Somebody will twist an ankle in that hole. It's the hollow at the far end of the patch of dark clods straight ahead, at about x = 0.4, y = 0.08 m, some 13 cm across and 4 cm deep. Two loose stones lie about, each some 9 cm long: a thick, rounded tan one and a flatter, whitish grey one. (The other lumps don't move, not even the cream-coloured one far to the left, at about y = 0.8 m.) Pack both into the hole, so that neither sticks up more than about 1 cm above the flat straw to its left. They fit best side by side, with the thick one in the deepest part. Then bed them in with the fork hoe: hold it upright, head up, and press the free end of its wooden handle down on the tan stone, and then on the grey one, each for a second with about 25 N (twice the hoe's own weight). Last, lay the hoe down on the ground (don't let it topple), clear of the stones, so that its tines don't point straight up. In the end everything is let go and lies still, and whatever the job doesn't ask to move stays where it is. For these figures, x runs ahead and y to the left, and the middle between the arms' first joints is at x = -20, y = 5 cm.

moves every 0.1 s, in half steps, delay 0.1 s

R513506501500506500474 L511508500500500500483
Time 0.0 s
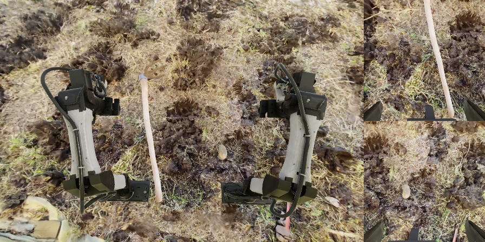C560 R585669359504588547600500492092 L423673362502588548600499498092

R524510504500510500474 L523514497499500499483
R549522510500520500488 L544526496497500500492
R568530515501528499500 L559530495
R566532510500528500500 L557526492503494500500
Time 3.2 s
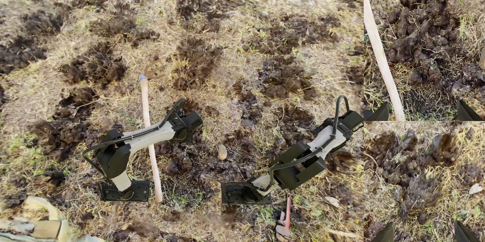C560 R660707344549585520539499408067 L495725352499594534600503495076

R544536445500532497500 L569510513513496496500
R551544432500536497500 L583522510511498497500
R536536448499528501500 L559516512509496497500
R529536444499528501500 L561516513510496496500
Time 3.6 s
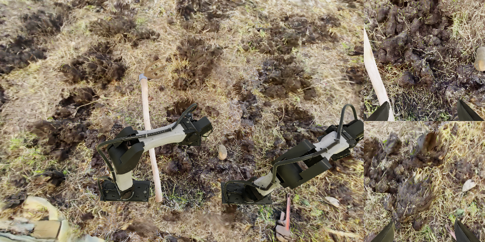C560 R667712336552584514526500403067 L504731352498594535600504495076

R531534438500532497500 L571514515511496494500
R534542421500538497500 L586524510510498496500
R524536439500530500500 L561518507509498497500
R520536438500530500500 L561518510510498496500
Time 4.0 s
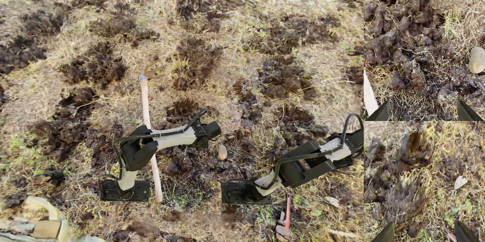C560 R672717327554584507512500401067 L513737351497593536600505495076

R523534432500532497500 L569516513511498494500
R525542417500536497500 L586526510513498496500
R516534434500530500500 L564520507510498496500
R514534438499528501500 L564522507511498494500
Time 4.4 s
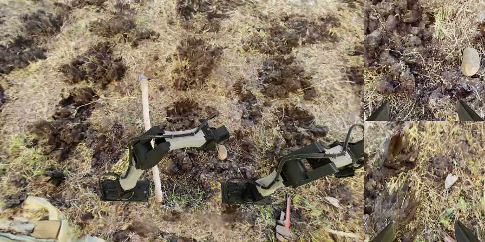C560 R676722317556583500498501400067 L522743351497593538600505495076

R520532435500530497500 L572522510513498493500
R522540422500534497500 L588528509514500494500
R512532441499526501500 L562522506511500497500
R506524458499520501500 L561522507510500496500
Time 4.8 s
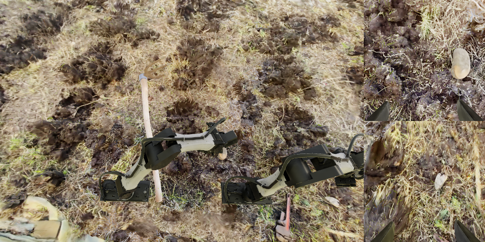C560 R679727308556582493485501401067 L532749350498592540600504494076

R507516468499516499500 L569522510511498494500
R510516465500518497500 L581528508514500494500
R506516469500516500500 L558524502511500497500
R503512477499512501500 L548522500510500499500
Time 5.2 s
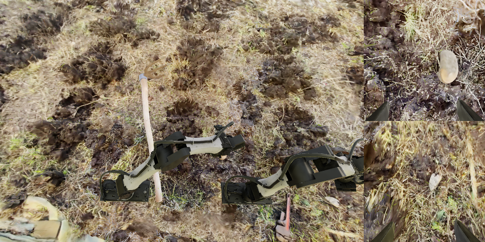C560 R680729304556582490480502402067 L542755350500590543600503494076

R502508484497508500500 L547514507509498497500
R501506487499508499500 L548512509509498497500
R501506487499508499500 L541516504508500500500
R501506487500508500500 L535514502508500500500
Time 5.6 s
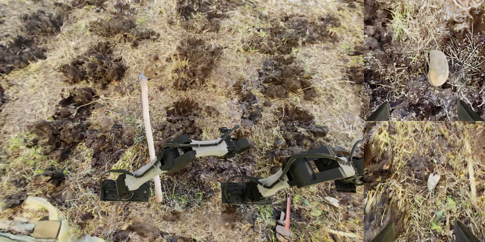C560 R681729303556582489478501402067 L549759351501590545600502494076

R501504487500506500500 L531510503507500499500
R501504487499506499500 L521502504507500499500
R501504487499506499500 L520500506507498499500
R500504489500506500500 L520500506507500499500
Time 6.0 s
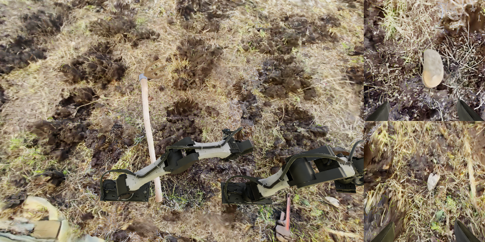C560 R681730303556582489478502402067 L552761350501589545600502494076

R501504490499506501500 L524504504507500499500
R501502490499506499500 L523508503507500499500
R503502489499506499500 L521506502506500500500
R503504489500506500500 L514502503506500500500
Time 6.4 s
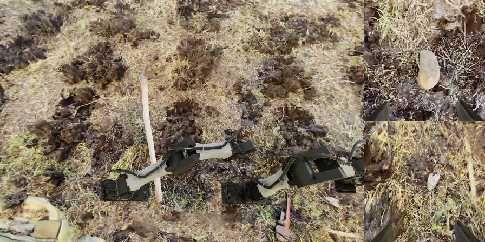C560 R681730303556582489478502402067 L555762350502589546600501493076

R501504490500506500500 L511498503506500500500
R501504490499506499500 L510496504507500499500
R503504489499506499500 L510496504507500499500
R501504490499506501500 L507498501506500500500
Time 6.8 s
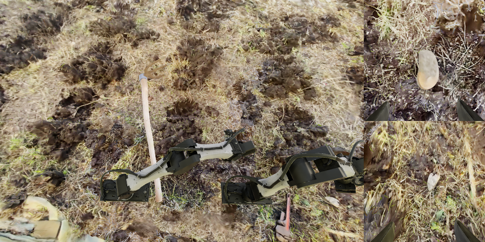C560 R681730303556582489478502402067 L555763350502589546600501493076

R501504490499506501500 L506498503
R501502490499506499500 L506498503
R503502489499506499500 L506498503
R501502490499506501500 L506498503
R501504490499506501500 L506498503
R503502489499506499500 L506498503
R503502489499506499500 L504498501
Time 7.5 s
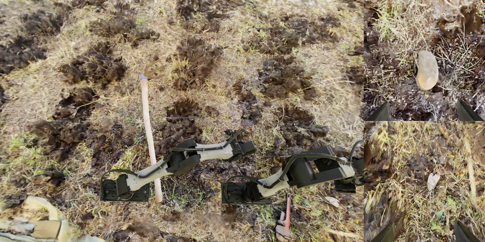C560 R681730303556582489478502402067 L555762350502588547600502493076

R501502490500506500500
R501502490500506500500
R501502490499506499500
R501502490499506499500
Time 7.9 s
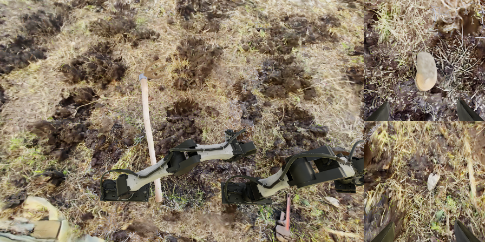C560 R681730303556582489478502402067 L556762351502587548600501493076

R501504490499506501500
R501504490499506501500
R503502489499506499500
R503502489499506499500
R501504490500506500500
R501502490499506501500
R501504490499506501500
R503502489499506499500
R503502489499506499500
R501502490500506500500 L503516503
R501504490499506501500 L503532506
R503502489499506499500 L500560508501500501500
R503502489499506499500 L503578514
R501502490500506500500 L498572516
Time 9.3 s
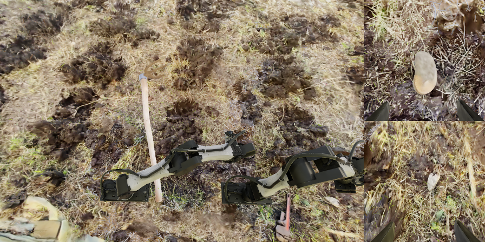C560 R681730303556582489478502402067 L557768351502587549600501493076

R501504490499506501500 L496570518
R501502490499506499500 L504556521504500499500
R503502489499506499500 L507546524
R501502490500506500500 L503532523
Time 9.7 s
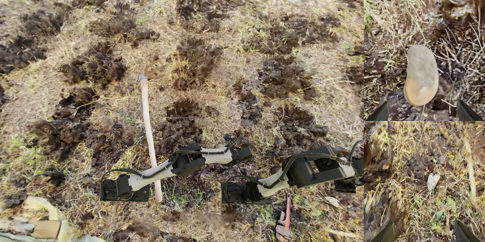C560 R681730303556582489478502402067 L557781351501587549600502493076

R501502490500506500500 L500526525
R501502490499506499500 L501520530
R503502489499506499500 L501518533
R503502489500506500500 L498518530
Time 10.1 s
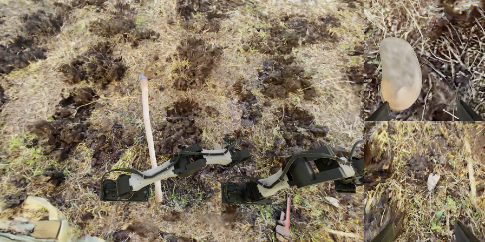C560 R681730303556582489478502402067 L557785352502587549600502493076

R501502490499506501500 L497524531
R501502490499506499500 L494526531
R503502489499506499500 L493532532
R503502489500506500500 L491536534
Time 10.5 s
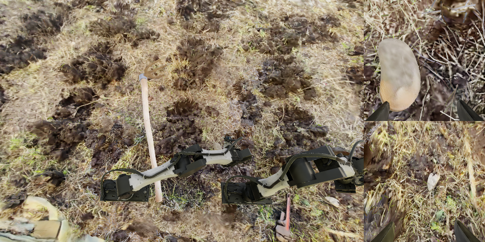C560 R681730303556582489478502402067 L558785353502587550600502493076

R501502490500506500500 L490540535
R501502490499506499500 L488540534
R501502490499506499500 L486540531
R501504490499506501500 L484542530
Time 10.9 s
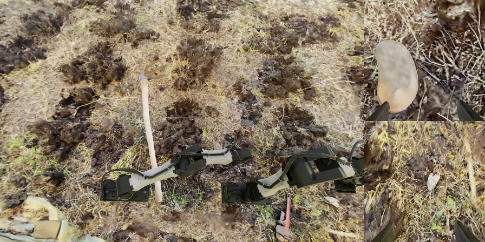C560 R681730303556582489478502402067 L559785353502586551600502492076

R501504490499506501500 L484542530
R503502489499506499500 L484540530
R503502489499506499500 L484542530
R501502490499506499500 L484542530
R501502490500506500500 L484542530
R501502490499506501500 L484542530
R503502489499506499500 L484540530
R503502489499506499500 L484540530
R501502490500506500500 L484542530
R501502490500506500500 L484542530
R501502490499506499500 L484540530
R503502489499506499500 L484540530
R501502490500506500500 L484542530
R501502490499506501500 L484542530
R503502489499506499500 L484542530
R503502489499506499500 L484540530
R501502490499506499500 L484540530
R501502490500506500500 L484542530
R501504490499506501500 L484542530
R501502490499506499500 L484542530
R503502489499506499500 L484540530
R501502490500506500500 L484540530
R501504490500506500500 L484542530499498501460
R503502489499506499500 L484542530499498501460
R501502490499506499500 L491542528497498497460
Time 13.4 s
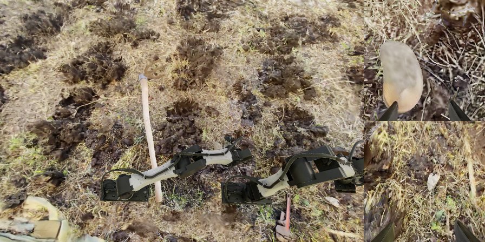C560 R681730303556582489478502402067 L558785354501586552600504492046

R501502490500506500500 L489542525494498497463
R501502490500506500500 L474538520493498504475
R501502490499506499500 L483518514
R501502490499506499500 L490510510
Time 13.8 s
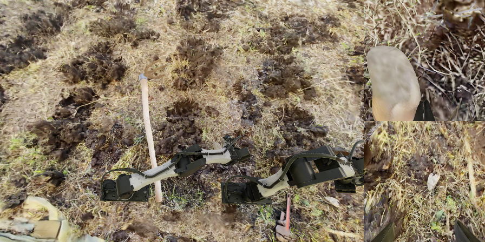C560 R681730303556582489478502402067 L558789356502586551600501493000

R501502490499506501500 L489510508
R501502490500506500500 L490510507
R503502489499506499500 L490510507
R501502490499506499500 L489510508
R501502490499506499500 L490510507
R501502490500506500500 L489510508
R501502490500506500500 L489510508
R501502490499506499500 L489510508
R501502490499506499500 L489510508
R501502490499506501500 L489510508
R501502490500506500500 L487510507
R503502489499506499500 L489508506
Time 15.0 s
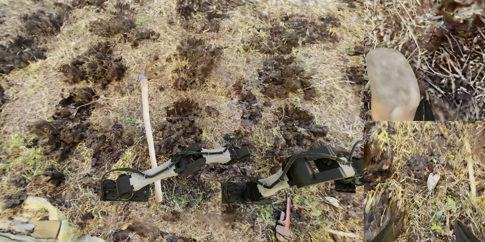C560 R681730303556582489478502402067 L558789357503586551600501493000

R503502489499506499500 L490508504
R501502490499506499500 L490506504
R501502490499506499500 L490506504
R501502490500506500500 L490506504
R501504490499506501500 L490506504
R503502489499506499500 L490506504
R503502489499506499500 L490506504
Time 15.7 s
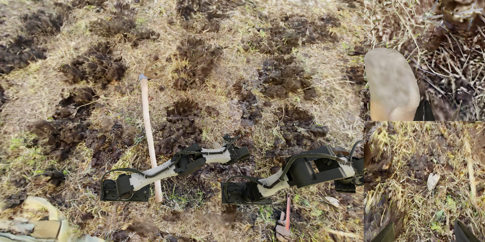C560 R680730303556582489478502402067 L559790357503586550600501493000

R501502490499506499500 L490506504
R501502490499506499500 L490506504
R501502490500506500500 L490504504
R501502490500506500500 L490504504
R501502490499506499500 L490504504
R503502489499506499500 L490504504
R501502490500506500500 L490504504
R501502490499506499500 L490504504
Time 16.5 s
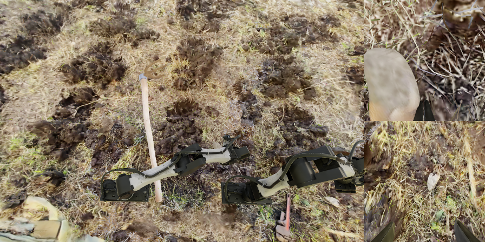C560 R680730303556582489478502402067 L559790357503587550600501492000

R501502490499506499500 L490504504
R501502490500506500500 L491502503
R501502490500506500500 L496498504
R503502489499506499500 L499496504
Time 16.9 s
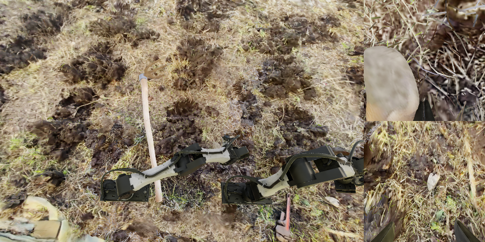C560 R680730303556582489478502402067 L558791357503587549600501492000

R503502489499506499500 L497496503
R501502490500506500500 L500486500
R501502490500506500500 L501476499
R501502490499506499500 L504452493
R501502490499506499500 L509428489
R501502490499506499500 L513410487503498494540
R501504490500506500500 L530390490506496486540
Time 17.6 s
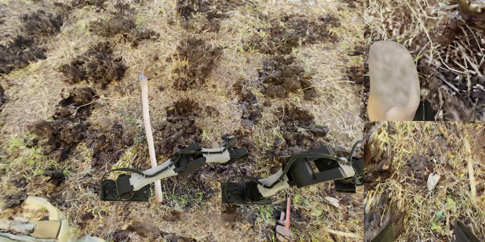C560 R680730303556582489478502402067 L554791355498588547599507492008

R501502490500506500500 L524392499507488484540
R501502490 L520404506509482483540
R501502490 L521424504510484485531
R501502490 L516436507509484486512
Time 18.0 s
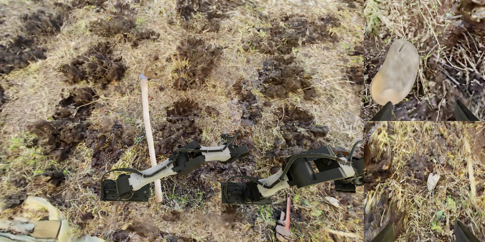C560 R681730303556582489478502403067 L552784355495588547600507497074

R501502490 L514440509509486486500
R501502493 L515440510509486486500
R501502496 L518436510509486486500
R501502496 L525432509509488483500
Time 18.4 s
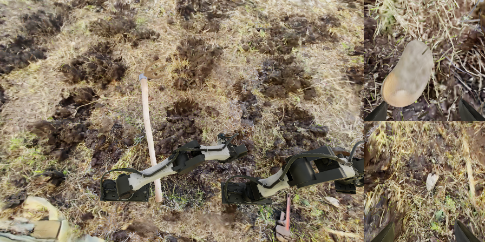C560 R681730302556582488476502403067 L548784355490588547600509504080

R500502497 L528432509509488483500
R500502497 L525432509509488483500
L528432509510490485500
L534432506510494485500
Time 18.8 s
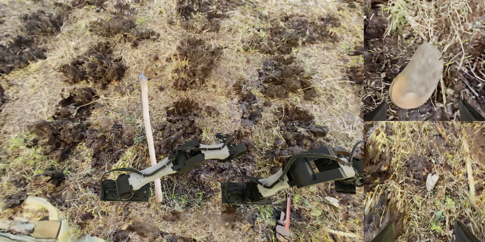C560 R681730302556582488476502403067 L546784356487588546599509510080

L537434506509496483500
L541434504509498483500
L541434504509500483500
L541434504509500483500
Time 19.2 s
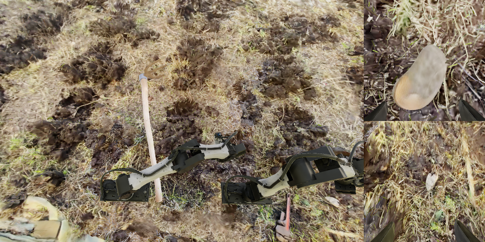C560 R681730301556582487476502403067 L545784356486587546599509512080

L541434504509500483500
L540434503509500483500
L540436503509500483500
L540436503509500483500
L542436503509500483500
L544434504509500483500
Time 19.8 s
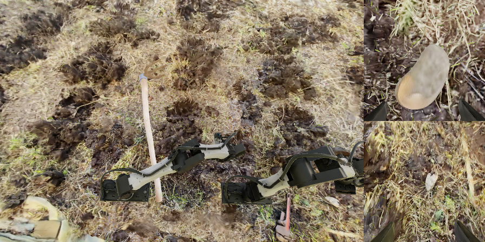C560 R681730301555582487475501403067 L544784356485587546599510512080

L544434504509500483500
L545434506509500483500
L545434506510500482500
L548434506510500482500
L545434506509500483500
L545434506509500483500
L548434506510500482500
L548434506510500482500
L548434506510500482500
L548434506510500482500
L548434506510500482500
L545438506509500483500
L535452504506500486500
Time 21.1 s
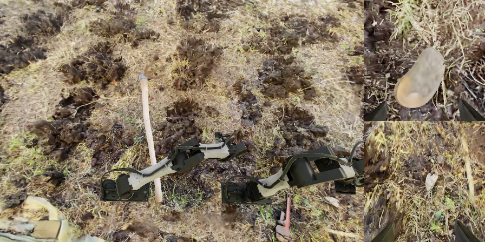C560 R681730301555582487475501403067 L547779358489587548599505513080

L521474499503500492500
L509496494
L504502493
L504502493
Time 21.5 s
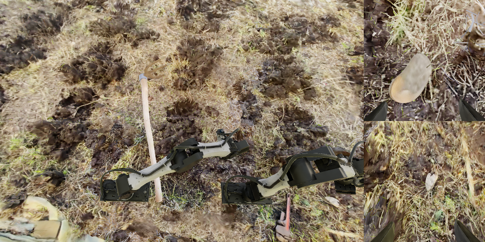C560 R681730301555582487475501403067 L549776359491586550599502514080

L500502492500512500500
L496502493500520500500
L483504491499536504500
L476504493499546507500
L470508490496556510500
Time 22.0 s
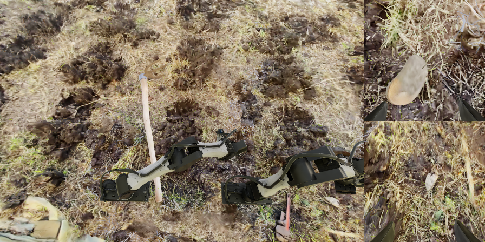C560 R681730301555582487475501403067 L550775359500585552600497505080

L466512491494558514500
L462516493494560514500
L465518490494562514500
L468518487493560513500
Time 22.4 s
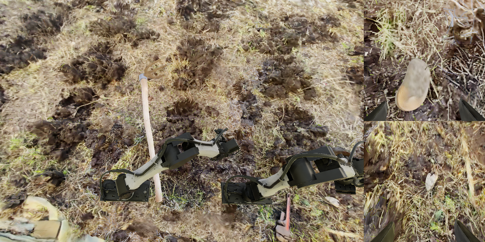C560 R681730301555582487475501403067 L546775360513585552598498480080

L470518487493560513500
L480530489493546510500
L489542489494534508500
L496554487493524507500
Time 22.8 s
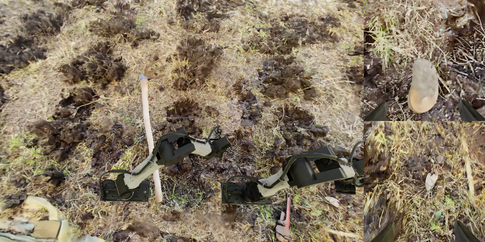C560 R681730301555582487475501403067 L542775362523585547591500457080

L493566487493516507500
L487578490493510510500
L484588493491508511500
L486586494491506511500
